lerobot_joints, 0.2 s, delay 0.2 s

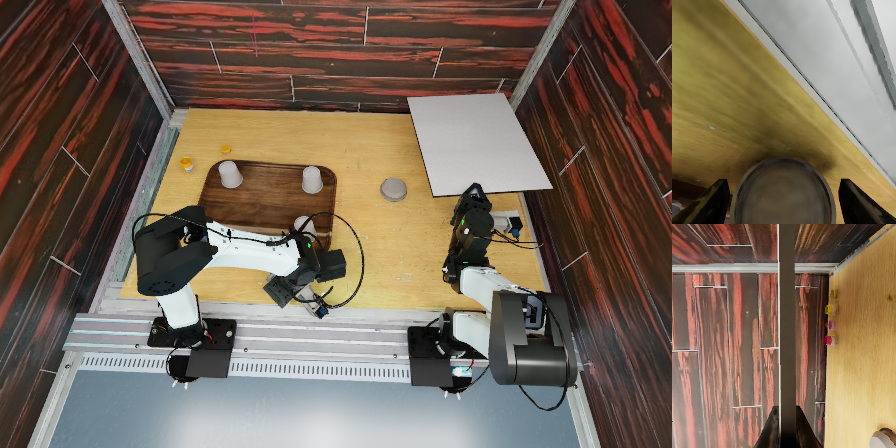R joints -1 63 9 51 19 90, 328 -359 190, 95 -32 -5, -5 0 -100, 9. L joints -70 101 56 -55 -17 58, 131 95 23, 22 26 -94, -77 64 0, 73. Camera -190 -31 886, 50 1 -86, 3 -100 1
{"right_j1.pos": -0.6, "right_j2.pos": 63.2, "right_j3.pos": 9.4, "right_j4.pos": 51.1, "right_j5.pos": 18.7, "right_j6.pos": 90.0, "right_grip.pos": 10, "left_j1.pos": -70.0, "left_j2.pos": 100.7, "left_j3.pos": 55.5, "left_j4.pos": -54.9, "left_j5.pos": -17.5, "left_j6.pos": 58.5, "left_grip.pos": 80}

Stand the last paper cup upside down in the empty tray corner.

{"right_j1.pos": -0.6, "right_j2.pos": 63.2, "right_j3.pos": 9.4, "right_j4.pos": 51.1, "right_j5.pos": 18.7, "right_j6.pos": 90.0, "right_grip.pos": 0, "left_j1.pos": -68.8, "left_j2.pos": 94.1, "left_j3.pos": 53.7, "left_j4.pos": -54.1, "left_j5.pos": -15.4, "left_j6.pos": 57.1, "left_grip.pos": 58}
